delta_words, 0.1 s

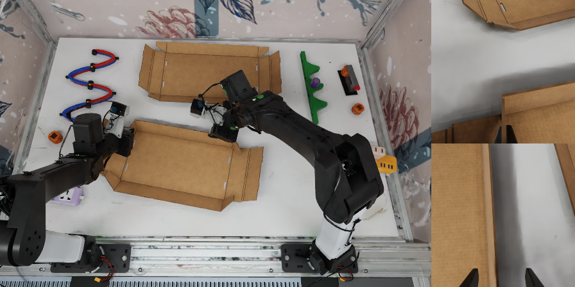R 13 767 365, -49 86 16, 25 -4 97, 43. L -239 805 372, 31 66 69, 93 -5 -37, 2. Camera 847, 2 92 38, 100 -2 0

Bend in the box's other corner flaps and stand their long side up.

R left 22 up 13 away 8 tipaway 5 ccw 5 tipleft 4 open 1 L close 2
